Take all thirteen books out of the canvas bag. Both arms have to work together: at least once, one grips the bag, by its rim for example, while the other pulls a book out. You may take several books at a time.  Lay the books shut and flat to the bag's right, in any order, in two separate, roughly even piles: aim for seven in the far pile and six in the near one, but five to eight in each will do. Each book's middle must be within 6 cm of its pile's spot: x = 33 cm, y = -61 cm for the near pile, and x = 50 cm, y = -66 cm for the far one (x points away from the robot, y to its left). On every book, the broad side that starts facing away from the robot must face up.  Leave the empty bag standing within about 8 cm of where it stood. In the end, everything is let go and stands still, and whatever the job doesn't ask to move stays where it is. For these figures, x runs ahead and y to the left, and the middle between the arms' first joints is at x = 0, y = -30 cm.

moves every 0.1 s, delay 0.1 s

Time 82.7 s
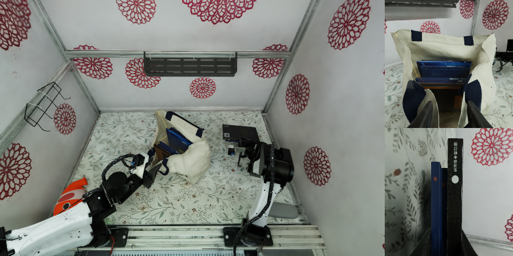C550 R571711400472525593504404528029 L465669340556517581582501443044

R499525493475500504513
R495513495477497504500
R494503498480496504511
R493503496481496504508
R492501486485497504506
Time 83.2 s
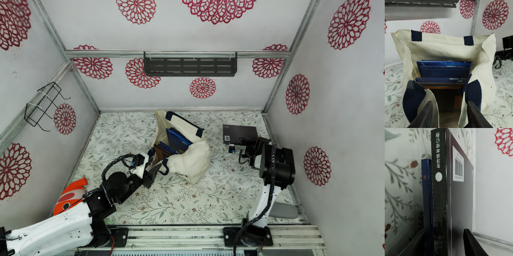C550 R573717401474547584508414551049 L465669340556517581582501443044

R491500475488497503500
R488503461487497505500
R484506450484497507500
R484505460487496507500
R486488464486498509500
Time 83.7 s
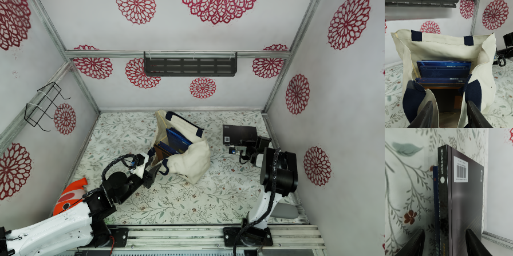C550 R572717391475559577509423563050 L465669340556517581582501443044

R488469467484500512500
R485448470483503514500
R484430478486505514500
R475427483487506514495
R467434481484506515495
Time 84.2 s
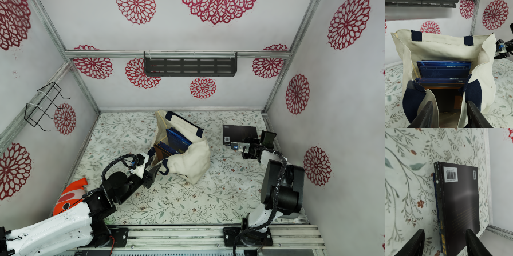C550 R572698386476567571520432571049 L465669340556517581582501443044

R458438483484504516493
R457436485486503515495
R457433487489504514493
R455431487490503514495
R451435485491503514494
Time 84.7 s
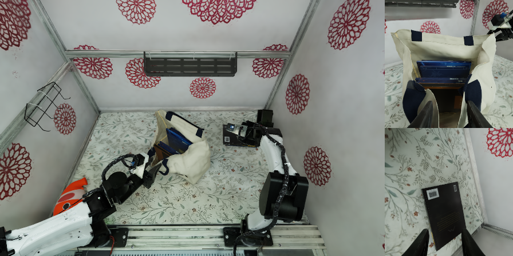C550 R558672387474572564530443576038 L465669340556517581582501443044

R449442484490503515500
R449462481486504515500
R451477480484504515500
R458487479484504514500
R458490479485504513500
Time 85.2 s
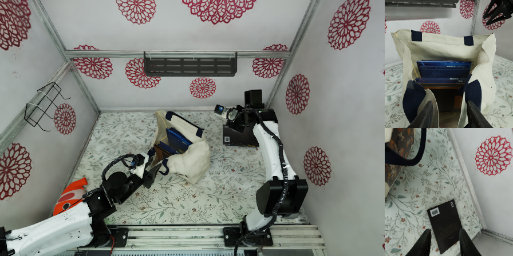C550 R541654385469574559539453579035 L465669340556517581582501443044

R455488480486505513500
R454488481488504513500
R452490481488504513500
R453493481488505513500
R451494481488505513500
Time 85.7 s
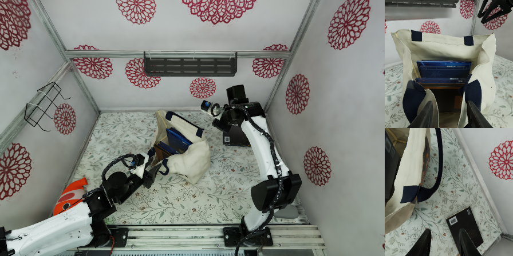C550 R525652381466579551548467582035 L465669340556517581582501443043

R464494485491504511500
R464493485491504511500
R461493485491504512500
R453492484490504513500
R461493484492502511500
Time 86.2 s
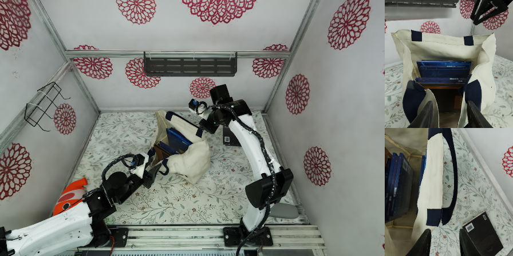C550 R511652377463581546555479581035 L465669340556517581582501443043

R462494485491503511500
R461495484490504511500
R455494484490504511500
R451503482488503509500
R453510483487503507500
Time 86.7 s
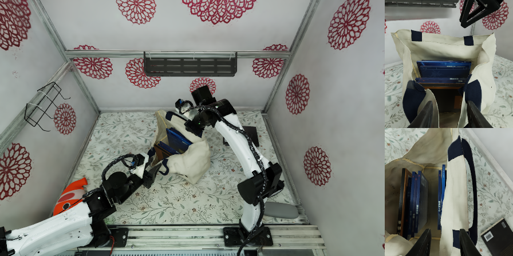C550 R496653374460582540560490580035 L465669340556517581582501443043

R467509486489503505500
R474516488489503502500
R480518489489502500500
R481518490490502499500
R484512490492500501500
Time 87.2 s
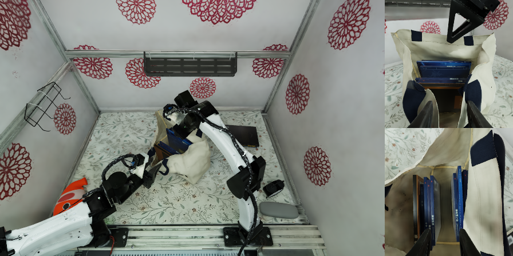C550 R487662372465588533563497577035 L465669340556517581582501443043

R487510489493500501500
R488506490494499501500
R487506491494499501500
R486507491494499501500
R488507490494499502500
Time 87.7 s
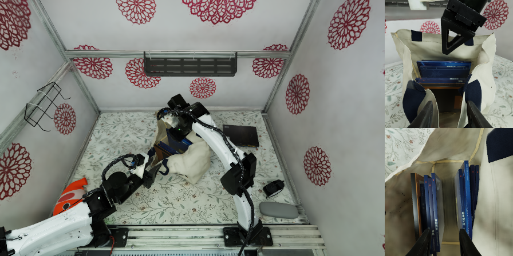C550 R484668372470591528565497576035 L465669340556517581582501443043

R490504490495499502500
R490502490495498503500
R489503490495498502500
R488503491495498503500
R489501491496498503500
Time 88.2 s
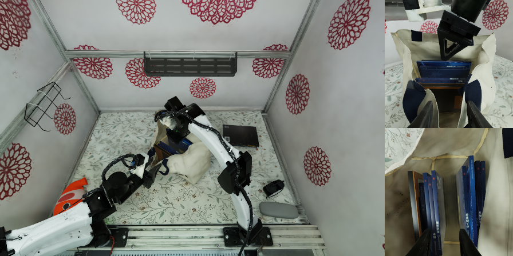C550 R483672372473593526565498576035 L465669340556517581582501443043

R491498491496498504500
R492495491497498504500
R492494491497498505500
R492495491497498505500
R492495491497498505500
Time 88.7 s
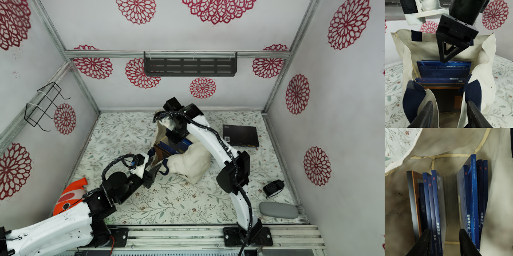C550 R482672372474593526565497576035 L465669340556517581582501443043

R493496492497498504500
R494496493497498504500
R496496494498499503500
R497496497
R499497498
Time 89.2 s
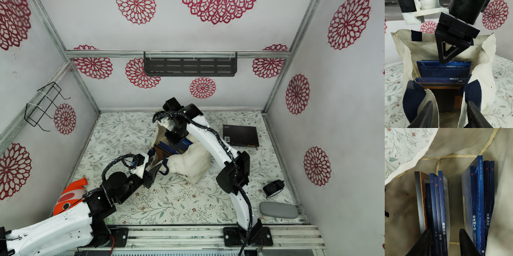C550 R481672370471593523565502576035 L465669340556517581582501443043

R500497499
hold
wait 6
R500512501
R500524502
R500535502
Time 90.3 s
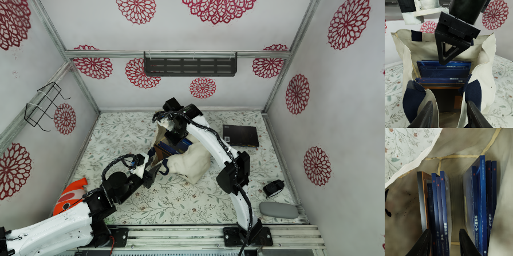C550 R481675369471594521565503576035 L465669340556517581582501443043

R497536505503500502500
R494527508505500503500
R493519509506500504500
R492510510506500504500
R494507507505500504500
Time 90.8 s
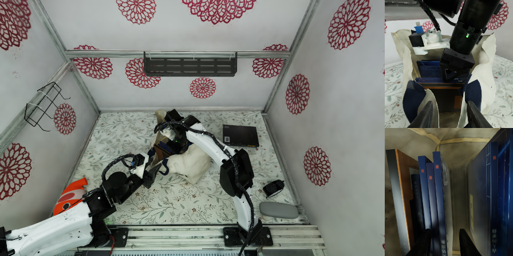C550 R481688368472594520564503576035 L465669340556517581582501443043

R496508506504500503500
R498511504
R499511504
R500511504501500499500
R502510505501500498500
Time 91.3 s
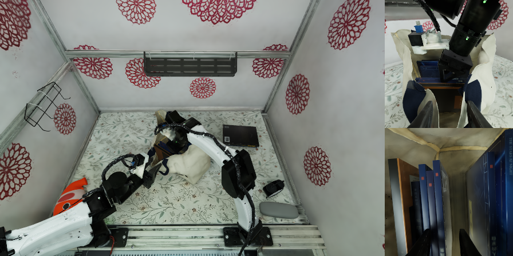C550 R480688370469592523564502577035 L465669340556517581582501443043

R504510506502500497500
R506510508503500496500
R507509510503500496500
R508509510503500496500
R508509511504500495500
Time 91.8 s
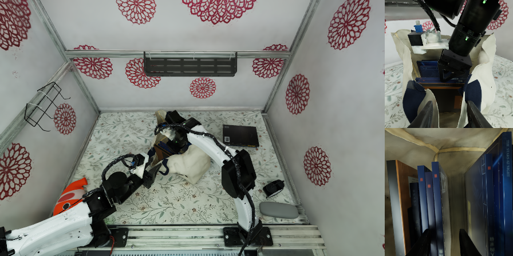C550 R480688370470592524564501577035 L465669340556517581582501443043

R508509512504500495500
R509509513504500494500
R509509512504500495500
R508509512503500495500
R508508511502501496500
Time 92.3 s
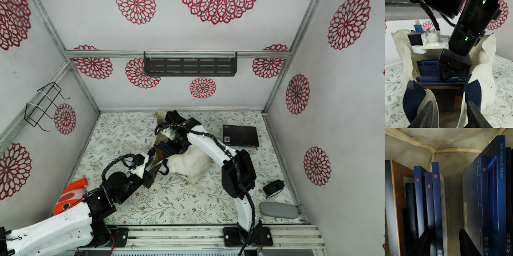C550 R481688371471592527563497577035 L465669340556517581582501443043

R507508510502501496500
R507505509501501497500
R506501508501501497500
R506498508501501497500
R506497507501500497500
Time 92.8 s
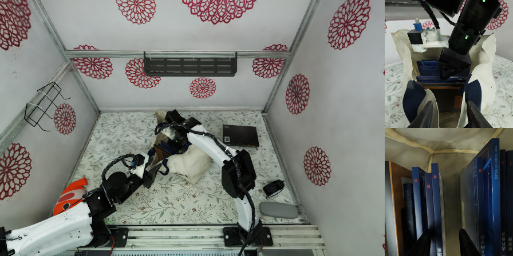C550 R481686372472592529564496577035 L465669340556517581582501443043

R506501506500500497500
R507504504499500496500
R505507502498501497505
R503508500498501498505
R502510500498501498500
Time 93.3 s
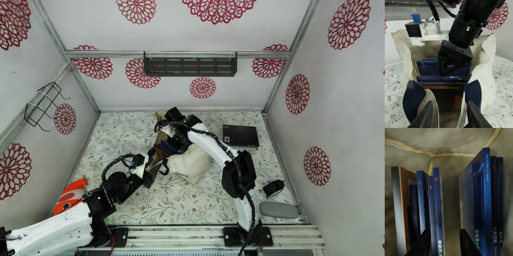C550 R481683372472591529563495577039 L465669340556517581582501443043

R500509498498501498507
R499509496497501499507
R500509497497501499500
R500509498
R500509498
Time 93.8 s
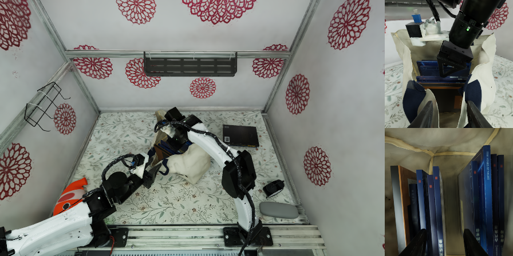C550 R482683372472592528564496576045 L465669340556517581582501443043

R500509498
R500509498
R500509499
R500509499
R500508499
R500508499
R500506499
R500503500
hold
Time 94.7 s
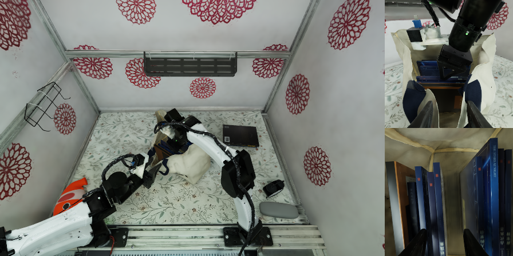C550 R482686371473593526564497576045 L465669340556517581582501443043

hold
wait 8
R500500501501500500494
R500502501501500500494
R500503501
R500505500
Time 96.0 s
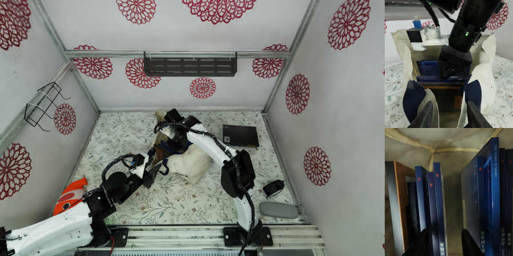C550 R481686371473593527564497576040 L465669340556517581582501443043

R500508500
R500510500
R500510501
R500509501
R500507501
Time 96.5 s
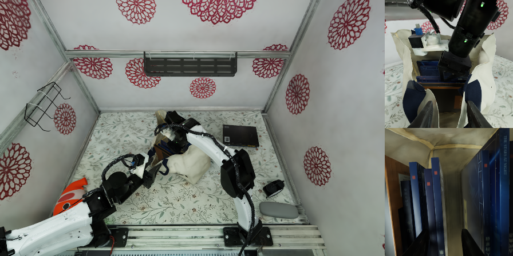C550 R482690371474593526564497577040 L465669340556517581582501443043

R500506501
R501507501
R502508500
R502506498
R502504497
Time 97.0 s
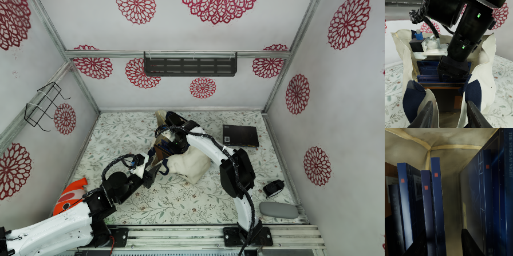C550 R481693373473592528565496576040 L465669340556517581582501443043

R502502496
R502502495
R502502495
R502501495
R502500495
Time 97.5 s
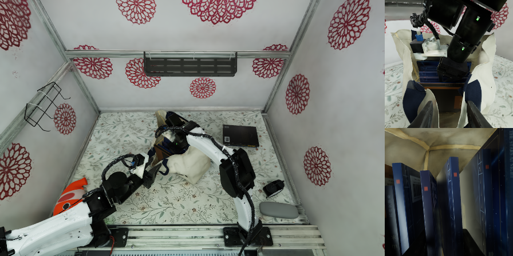C550 R482694373473592529565495576040 L465669340556517581582501443043

R501499494
R501499494
R501499494
R501499494
R501499495
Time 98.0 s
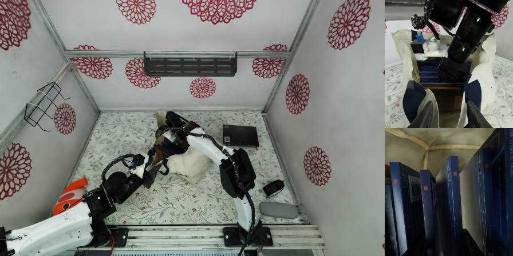C550 R482694373473592529565495576040 L465669340556517581582501443043

R501499495
R501499495
R501499496
R500499497
R499500498
hold
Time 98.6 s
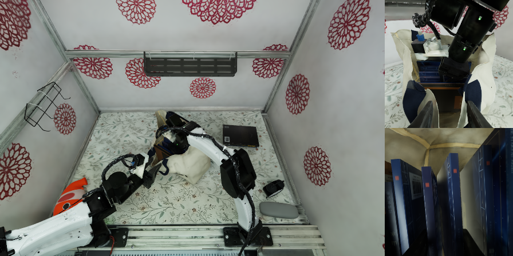C550 R482693372473592528565496576039 L465669340556517581582501443043

hold
hold
R498500498498498501487
R497500497497496502487
R496499498497495503481
R495498502498495504488
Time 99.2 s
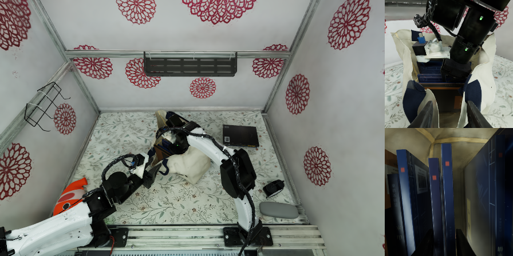C550 R482694369472593523562499578021 L465669340556517581582501443043

R496498504499497503479
R498498508501499502484
R498498508501501502484
R498498508501501502485
R498498509
R498498508
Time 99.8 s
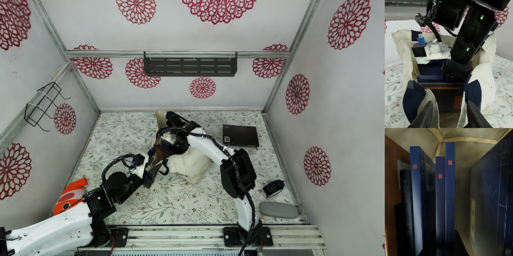C550 R481694368471593520559501580016 L465669340556517581582501443043

R498498508
R497498508
R497498507
R497498507502501502490
R497498506
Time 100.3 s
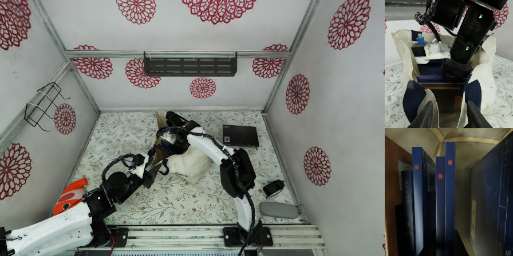C550 R481694368470594519559502581016 L465669340556517581582501443043

R497498506
R498498506
R498498505
R498498505
R498498505
R499498505
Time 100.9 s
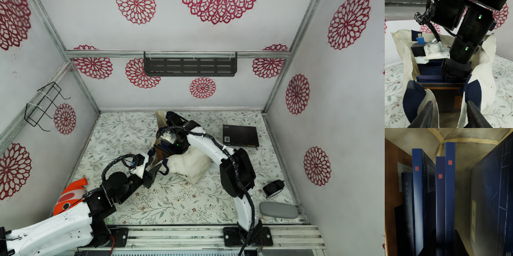C550 R481694369470593519559503580016 L465669340556517581582501443043

R499498504
R500499503
hold
R502500500
R502500500
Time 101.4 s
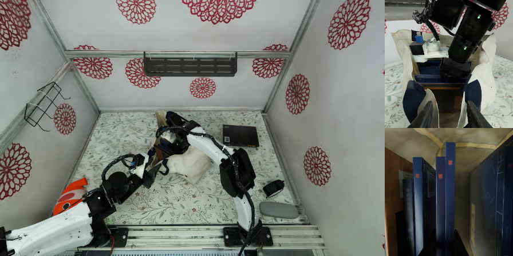C550 R480694370468593521560503580016 L465669340556517581582501443043

R502500500
R502500500
R502500500
R502500500
R502500500
R502500500
R504490499497499501490
R506480498494498503490
R507470501493498505490
R508466501492498507490
R508467498492498507490
R507471495491498507490
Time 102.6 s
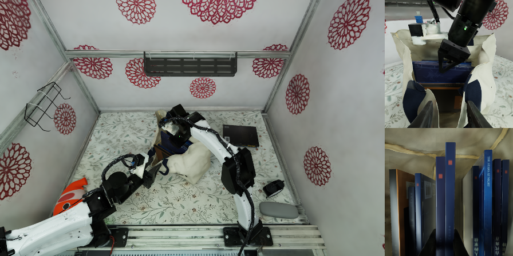C550 R482681375462590521561507579016 L465669340556517581582501443043

R506471494491499508490
R506469495491499509490
R506465497493500510490
R507462498494501511490
R507458498497503512490
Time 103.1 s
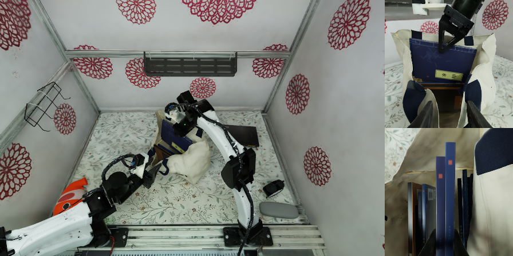C550 R485667380453585522561514578016 L465669340556517581582501443043

R506454498499504513490
R505449499502506515490
R504442500506507517490
R504436499509508518490
R505423497514509519490
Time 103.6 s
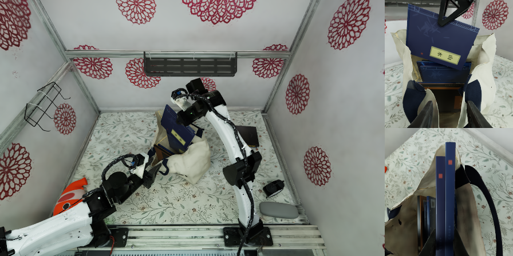C550 R488652384445577531567519572016 L465669340556517581582501443043

R502428494514506517490
R506422488520502514490
R512423484524499510490
R524432481527496504490
R534439480529494498490
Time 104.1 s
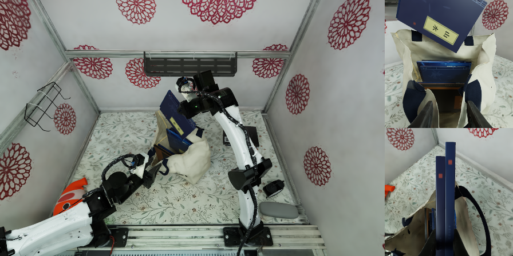C550 R492631381438563547568513572016 L465669340556517581582501443043

R543457486526493492490
R545472495523493488490
R540487499518494487490
R539497500514494485490
R538497499513493485490
